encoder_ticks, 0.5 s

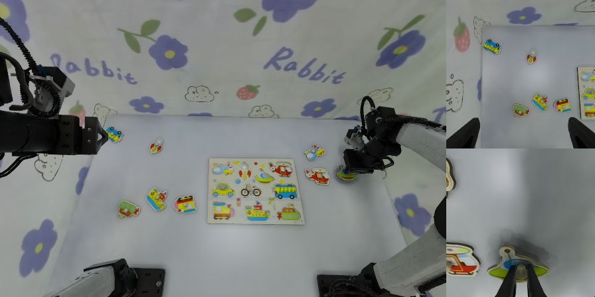R joints -9 111 76 -57 0 -9, 336 -363 33, -3 0 -100, 0 -100 0, 12. L joints 12 76 98 -83 6 11, 277 353 311, 50 0 -87, 0 -100 0, 94. Camera 56 50 678, 48 1 -88, 3 -100 0
1941,3305,2914,1394,2047,1945,12,2189,2915,3168,1104,2118,2173,94

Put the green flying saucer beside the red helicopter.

1930,3311,2892,1434,2051,1929,0,2189,2915,3168,1104,2118,2173,94
